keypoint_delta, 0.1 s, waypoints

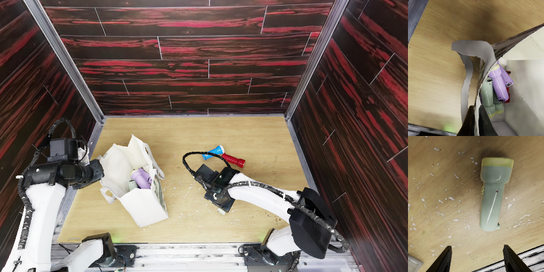R 56 788 296, 0 99 15, 84 8 -53, 60. L -387 652 348, 3 88 48, 90 -23 37, 4. Camera 886, -1 78 63, 100 1 0

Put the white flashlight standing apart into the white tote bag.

R513520501518506496514495489 L502500500492501499500498502
